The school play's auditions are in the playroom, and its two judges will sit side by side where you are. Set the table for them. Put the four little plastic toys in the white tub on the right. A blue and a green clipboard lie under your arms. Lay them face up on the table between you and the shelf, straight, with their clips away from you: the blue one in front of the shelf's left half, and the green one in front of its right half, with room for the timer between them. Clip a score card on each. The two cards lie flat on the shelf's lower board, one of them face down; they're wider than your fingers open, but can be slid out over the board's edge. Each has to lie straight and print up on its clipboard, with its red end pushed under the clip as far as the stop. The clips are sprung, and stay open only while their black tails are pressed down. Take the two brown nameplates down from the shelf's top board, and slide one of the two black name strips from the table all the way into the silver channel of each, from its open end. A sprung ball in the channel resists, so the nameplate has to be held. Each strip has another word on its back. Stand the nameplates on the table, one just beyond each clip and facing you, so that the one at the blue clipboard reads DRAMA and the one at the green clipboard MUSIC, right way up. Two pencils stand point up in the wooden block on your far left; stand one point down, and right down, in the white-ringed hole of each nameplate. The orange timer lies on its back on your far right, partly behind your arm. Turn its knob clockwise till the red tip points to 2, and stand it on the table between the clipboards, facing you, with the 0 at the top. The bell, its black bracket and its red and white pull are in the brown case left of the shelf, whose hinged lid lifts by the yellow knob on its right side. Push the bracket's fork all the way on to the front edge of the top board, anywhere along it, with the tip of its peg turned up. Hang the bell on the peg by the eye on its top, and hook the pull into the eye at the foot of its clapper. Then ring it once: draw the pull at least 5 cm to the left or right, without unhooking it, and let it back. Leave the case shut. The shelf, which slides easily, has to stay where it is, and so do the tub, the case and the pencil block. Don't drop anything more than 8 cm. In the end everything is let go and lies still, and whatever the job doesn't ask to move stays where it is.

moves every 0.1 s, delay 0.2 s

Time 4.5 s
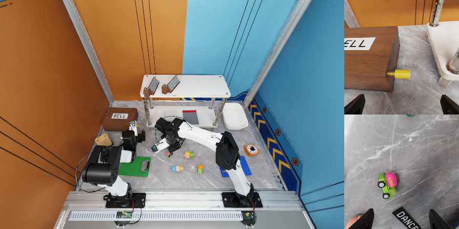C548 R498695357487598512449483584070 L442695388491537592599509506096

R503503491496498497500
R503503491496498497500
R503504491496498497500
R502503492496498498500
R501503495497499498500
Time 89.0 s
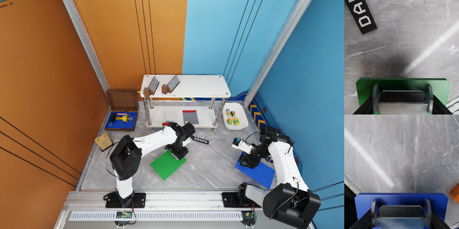C548 R602685332483598512565502576068 L512694344505600504570499429068

R503506519502522498490 L529499512504479501490
R503510521501524498490 L528501512504476501490
R503508519501520498490 L524499513505480501490
R503510523502522498490 L527502512505478500490
R504512526503525498490 L528503513505476500490
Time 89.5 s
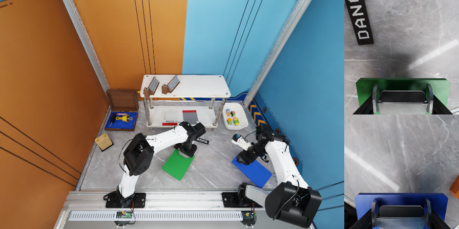C548 R601688337487598515581503558068 L526695348503600508587502450068

R503510522503521498490 L524501514505480500490
R504513525503523498490 L527504513505479499490
R504514530504524497490 L527505512505477500490
R504512526504520498490 L522503512505481500490
R504506520504515498490 L525506512506479499490
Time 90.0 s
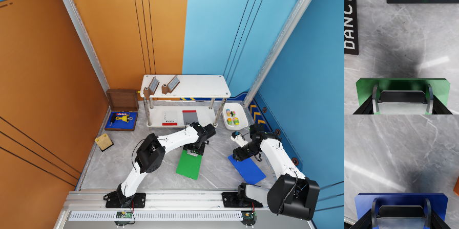C548 R600694343491598516593503538068 L538698351502599513596502472068

R506498514505510497490 L522508511505479500490
R504496511504506497490 L520505512505482499490
R504496509504504498490 L514512510505485500490
R503496508503503498490 L504515506503488501490
R503497507503502498490 L502512507503491501490
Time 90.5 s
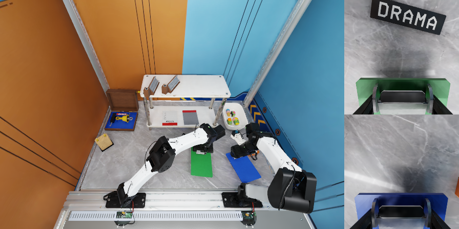C548 R600696346493598518596502528068 L549701354503598517600499491068

R502497505502501498490 L502512508503494501490
R501497504 L502512508504497500490
R501497502 L502513507504498500490
R500497502 L500511506503499501490
R500497502 L499509506503499501490
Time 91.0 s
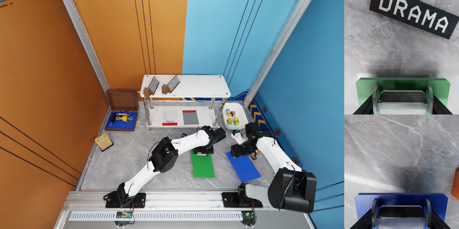C548 R601696348495598519597499526068 L550707354501598518600499499068

R500497502 L499509506503499501490
R500497502 L498512505503499502490
R500498501 L498513505503499502490
L498512505502499502490
L498510504502499502490
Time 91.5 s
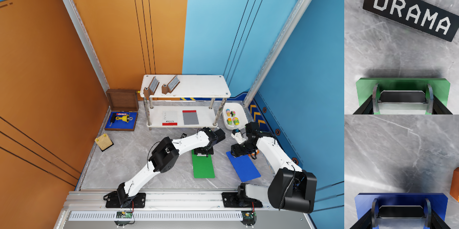C548 R601695348496598520597499526068 L550709354501598518600499500068

L498508504
L497507504502500502490
L496507504502500502490
L496507503502500503490
L497504503
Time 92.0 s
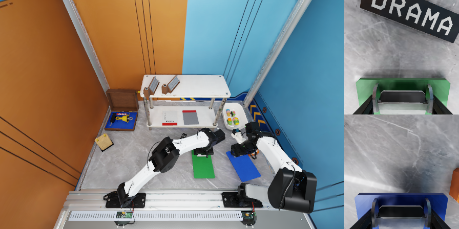C548 R601695348496598520597499526068 L550710354501598518600499500068

L498502503
L499501502
hold
hold
hold
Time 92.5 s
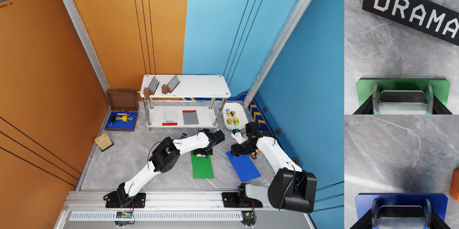C548 R601695348496598520597499526068 L549712355500598520600500500068

L500500501500500500527
L500500501500500500527
L500500501500500500520
hold
L501493500
L500486500
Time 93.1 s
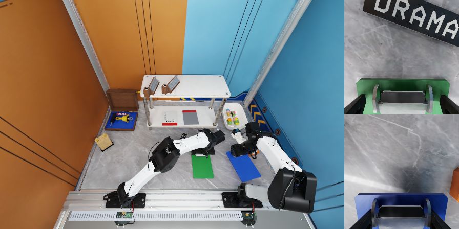C548 R601695348496598520597499526068 L549711355499598521600501500094

L500471500
L499460499
L491459492500500500500
L481466485499500500500
L467478474499500501500
L465474469502500496500
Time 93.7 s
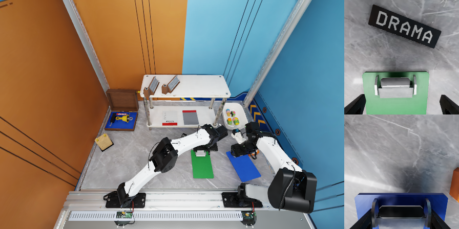C548 R601695348496598520597499526068 L551702356501598522600498500094

L470468470505500491500
L478468473507500487500
L482472476508499487500
L479479475508498488500
L487483483506498490500
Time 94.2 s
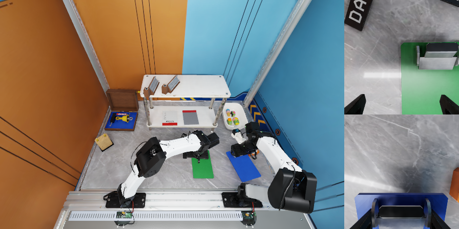C548 R601695348496598520597499526068 L533699342500598522600501499094

L486483481507498490500
L485482479508498490500
L476483471508498491500
L484481479506498492500
L485481481507498492500
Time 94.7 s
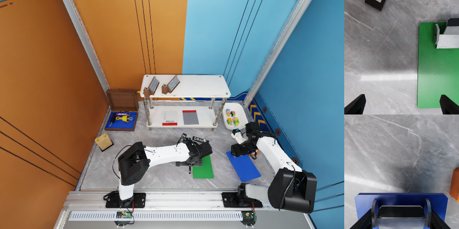C548 R601695348496598520597499526068 L525698333504596527600497498094

L482484479508497493500
L472487471509497495500
L479485477507498494500
R485499501500501501490 L478484480508497495500
R470497502500503501490 L474485479508496496500
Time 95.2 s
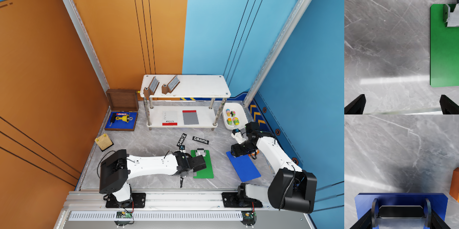C548 R601695348496598520597499526068 L517694321508593535600493496094

R458496503500504501490 L467487473510496498500
R470497503500506500490 L473487478508496498500
R474497503500509499490 L470487486508495499500
R472498504500510499490 L467487491509494500500
R464498505500510498490 L460487489510494502500
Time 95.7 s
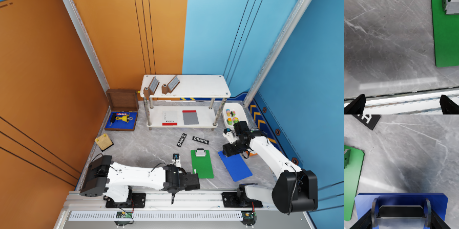C548 R588694348492598520596502529068 L510691311512589543599490494094

R473500505499509499490 L467488491508495501500
R474501506499510498490 L465488501508495502500
R472502506500510498490 L461488510508495503500
R463501507500509498490 L457487512509496504500
R472502506500508498490 L465488510507497503500
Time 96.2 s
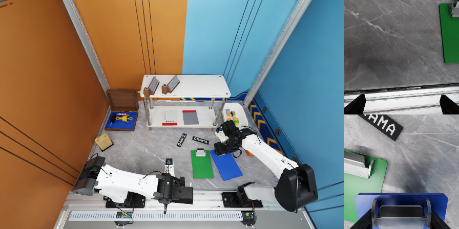C548 R573693349493598520597502525068 L500687307509585552600492497094

R473502508501510498490 L464489516506498503500
R471503508501510498490 L462490523506498504500
R463503509501509498490 L456489529506498504500
R471503508501508498490 L465490524505500504500
R472504508502509498490 L466492524505502505500
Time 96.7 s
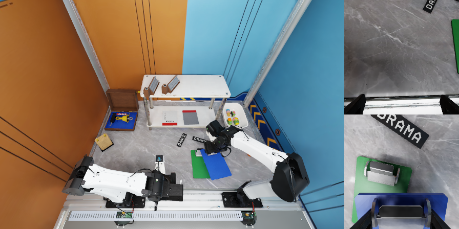C548 R560693349494598519598502522068 L490684312506582558600493500094

R470504508502509497490 L467494527504503506500
R461505509502508497490 L463494532504502506500
R471505508501507498490 L474493524503503504500
R473506507501508497490 L478494523503506503500
R472507506501508497490 L479496525502507503500
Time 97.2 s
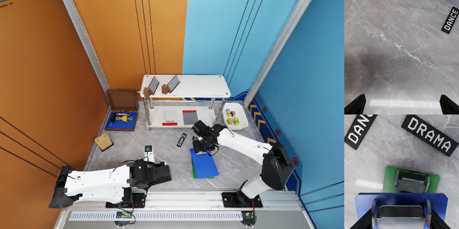C548 R544693351494598519598503518068 L476680324500579561600496506094

R463507508501508497490 L474497530501506502500
R471508505501506497490 L485496521501508501500
R473509505501507496490 L490497521500510501500
R473509505501507496490 L491497524500511500500
R464510506501507496490 L483496531501508499500
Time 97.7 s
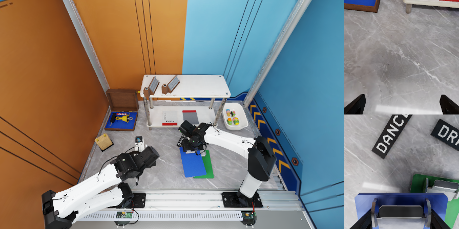C548 R529693352494598519599504513068 L465678335496577563600500507094

R473511504501506496490 L493497523502510498500
R474512504501506495490 L497495525503512498500
R473512505501507495490 L496494528503512497500
R465513507501507495490 L487492536503509497500
R474513504501506496490 L495492529504509497500
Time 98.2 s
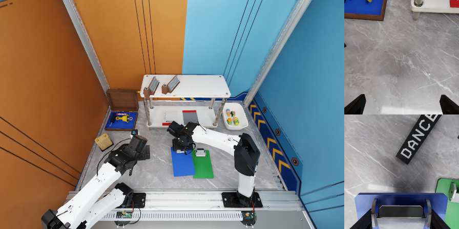C548 R516694353494598519599504509068 L456678344493578562600503508094

R477515503501506495490 L498486532506511496500
R477515503501506494490 L497480537508511496500
R470516505501506494490 L488476542510508496500
R477517503501505495490 L494477536510508496500
R487523501501505494490 L503479524510509496500
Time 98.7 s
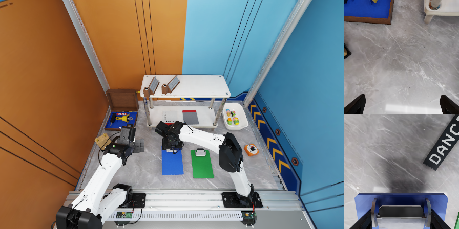C548 R501695355494598520600505505068 L447681354493582557600504507094

R495526501500505493490 L509479516510508497500
R496525503501505494490 L509479512510506497500
R498527503501503494490 L507480511509504497500
R502526502502503495490 L507481510509504497500
R502524503502502496490 L507481510509504497500
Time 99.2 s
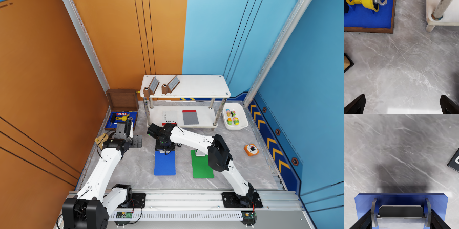C548 R493701355496598518600504502068 L444680359495582558600504503094

R503522504503502496490 L506484508507503497500
R504524503502502495490 L504487505506502498500
R505525502502502495490 L502492503504501498500
R505526502502502495490 L500497500
R506529501502501494490
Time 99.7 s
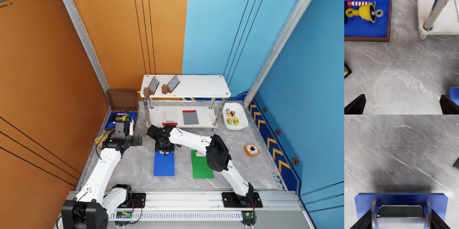C548 R492703355495598519600505501068 L446676361499577563600501500094

R505526502502501494490 L499503499
R505524502502501495490 L499503499
R506522501502501495490 L499503499
R506520501501501494490 L499503499
R506517501501501495490 L500502499
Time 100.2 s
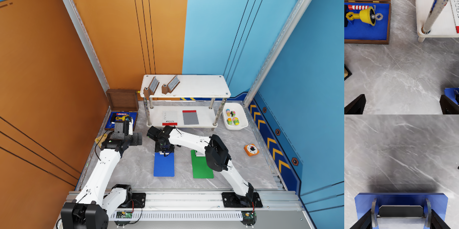C548 R492706355495598519600505501068 L446675362500576565600500500094

R505516502502501495490 L500503499
R505514501502501496490 L500502499
R504510500501501496490 L500502499
R503506500 L500502499
R502502501 L500502499
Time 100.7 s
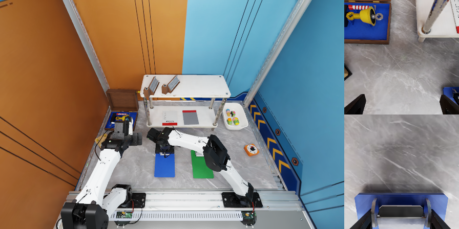C548 R493710355499598520600501501068 L446675362500576565600500500094

L500502499
L500502499
L500502499
L500502499
L500502499
R499499501 L500502499
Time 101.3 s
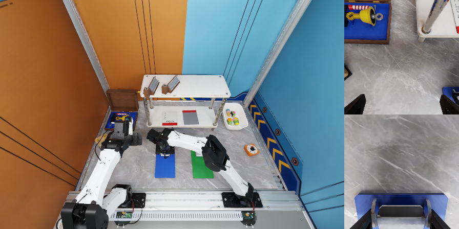C548 R493711355500598520600500500068 L446675362500576565600500500094

R499498501 L500502499
L500502499
L499502499
L499502499
L500502499
L500502499
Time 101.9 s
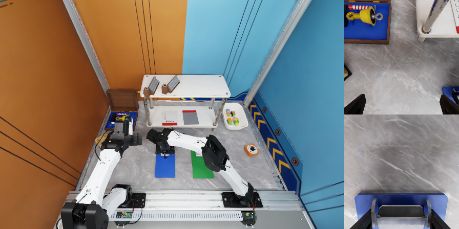C548 R493710356500598521600500500068 L446675362500576564600500500094

L500502499
L500502499
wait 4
R500500500500500501528 L500500500500500500465
R500500500500500501528 L500500500500500500465
R500500499500500501519 L500500500500500500481
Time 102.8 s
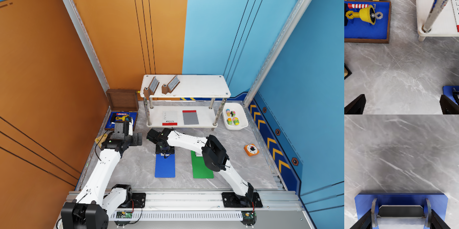C548 R493710356500598521600500500075 L446675361500577564600500500079

hold
R501493498
R502487498
R502473498
R501460499
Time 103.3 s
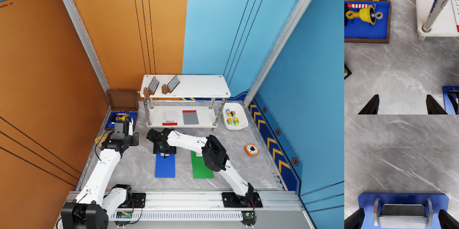C548 R493710356500598521600500500094 L446675361500577564600500500060

R507453501502500501500
R516455501503499500500
R529464502506498499500 L512502509502501500500
R536469506510497499500 L523505518505503500500
R541474511513496500500 L533507527507503499500
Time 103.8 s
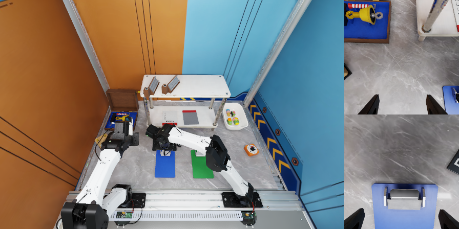C548 R494698356498597523600502501094 L447676361500577564600500500060

R526480514512497501500 L522501524508501499500
R522481519515496503500 L521495528511499499500
R523482522517495504500 L523493531513499498500
R534482522519495503500 L531496535514500498500
R523479522516497503500 L523497528511500498500
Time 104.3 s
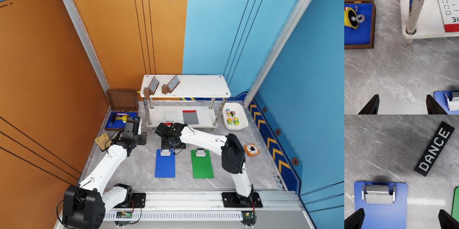C548 R507694357499595532600500503094 L457680367504576565600500493060

R518476527518496504500 L522494529512499498500
R518479528519495504500 L525492532513499498500
R528483528519495502500 L533495536514501498500
R521482524516496502500 L525493528512500497500
R516479529517496504500 L524489531513500497500
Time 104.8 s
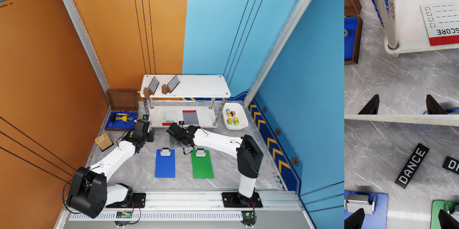C548 R519691363495589546600501508094 L468684376507570571599501489060

R515480530519495504500 L527485533515500496500
R522483533520494503500 L535490537515501496500
R516482528517496502500 L528487531513500496500
R511480532518496503500 L529480535515500495500
R509480535519495503500 L531476538516500495500
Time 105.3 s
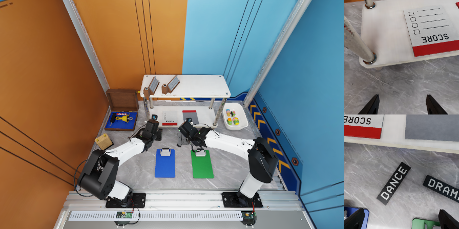C548 R529689371492581559599502511094 L478690383511566574599502484060

R514483538520494503500 L538480542517502495500
R511483531517496503500 L530483532514501496500
R505482534518495504500 L529483531514501496500
R500482537519493505500 L531481534515501496500
R501485540520493505500 L536481538515502496500
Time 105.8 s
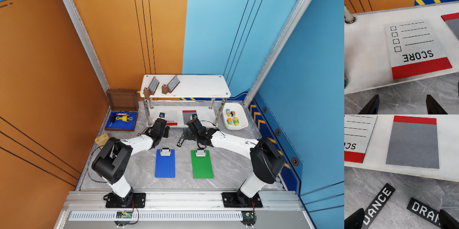C548 R536688383490570571599500514094 L489692393515559579598501481060

R502488535517495504500 L530484531513502497500
R497494532514495503500 L518482521511501497500
R493498527512494502500 L510479515510500497500
R493500525511494502500 L507479513508499498500
R495500522510495502500 L506481511507499498500
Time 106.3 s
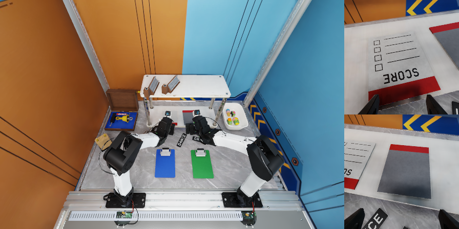C548 R538686394485558580598500518094 L498693400518553583598501479060

R496499518509496502500 L505483510506499499500
R495498515508496502500 L505485509506500499500
R496499513507497502500 L505487508505500499500
R497500513506497502500 L503492505503500499500
R498501513506497502500 L502497503
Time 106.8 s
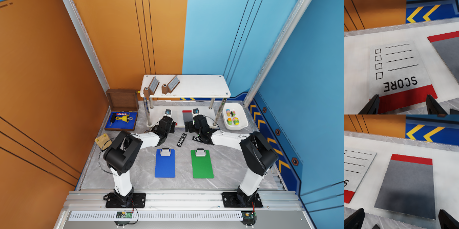C548 R537687401482551584598500521094 L499690402518548586598500479060

R498500512506497502500
R497499509505498501500
R496498505504498501500
R496498504503498501500
R497498503503498501500
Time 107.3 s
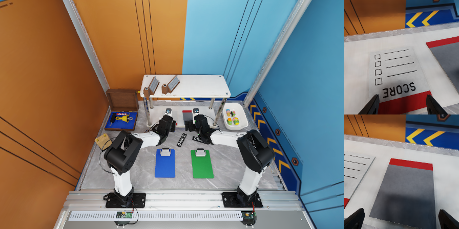C548 R538688404481548585597500522094 L499688403518547587598500479060

R497498503503498501500
R497498503503498501500
R498499502
hold
hold
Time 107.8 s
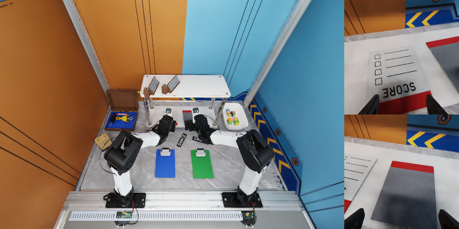C548 R537687404479546586597500523094 L499688403518547587598500479060

hold
hold
hold
hold
R500501500499500500465 L499501512499498500500
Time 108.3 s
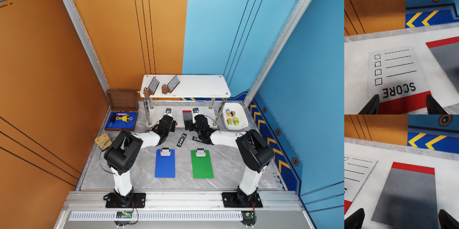C548 R537687405478545587597500524094 L499688403518547587598500479060

R500501500499500500465 L499502525498496500500
R500502513499503500482 L498504535498493500500
R500503525498505500500 L494507537497492501500
R500501537498507500500 L490510537495491501500
R501495541498508500500 L489510536495490501500
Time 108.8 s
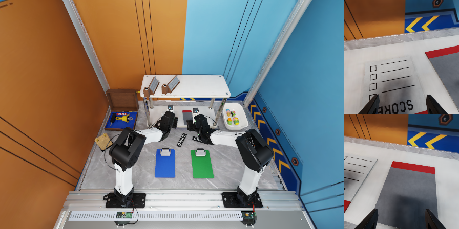C548 R537688406479546586597500524060 L502687411517546587598500481060

R501493541499508500500 L489509536495490501500
R502496540498509500500 L489511535494490501500
R502500538497509500500 L489513535494490501500
R504502537496509499500 L488514535494490501500
R504502537496510499500 L487517531490490502500
